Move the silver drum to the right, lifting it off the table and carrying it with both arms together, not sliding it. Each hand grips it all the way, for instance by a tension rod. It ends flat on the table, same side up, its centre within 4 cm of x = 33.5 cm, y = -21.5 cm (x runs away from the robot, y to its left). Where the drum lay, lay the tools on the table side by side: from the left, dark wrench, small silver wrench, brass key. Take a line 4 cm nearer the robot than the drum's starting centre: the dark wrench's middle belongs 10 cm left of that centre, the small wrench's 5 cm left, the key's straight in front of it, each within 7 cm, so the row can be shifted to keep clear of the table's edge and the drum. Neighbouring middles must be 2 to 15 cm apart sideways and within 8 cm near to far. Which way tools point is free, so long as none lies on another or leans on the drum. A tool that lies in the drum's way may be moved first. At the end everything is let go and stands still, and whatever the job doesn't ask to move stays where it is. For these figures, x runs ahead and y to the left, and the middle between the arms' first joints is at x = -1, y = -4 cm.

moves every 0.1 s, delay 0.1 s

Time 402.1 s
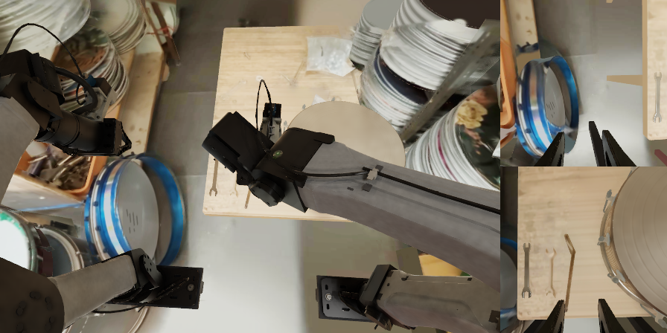C564 R501619306502583555599504490034 L423616317508593536600493495038

R501488501503499501500
R500488501503499502500
R500488501503499502500
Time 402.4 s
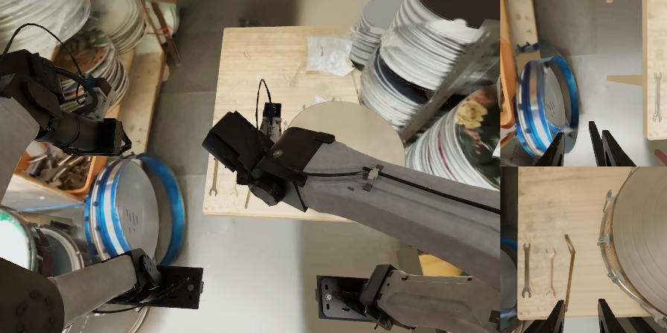C564 R501618306502583555599504490034 L423616317508593536600493495038

done
